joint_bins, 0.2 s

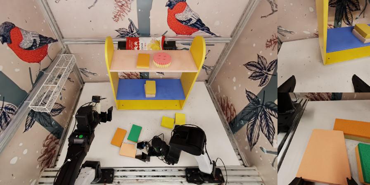R joints 64 121 25 71 -19 -9, 130 84 12, 9 92 -39, 100 -10 0, 58. L joints -4 44 37 -13 9 3, 306 261 257, 91 -19 -37, -20 -98 0, 93. Camera -122 57 898, 64 0 -77, 0 -100 -1

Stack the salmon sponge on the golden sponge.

128 128 128 128 128 128 46 128 128 128 128 128 128 255
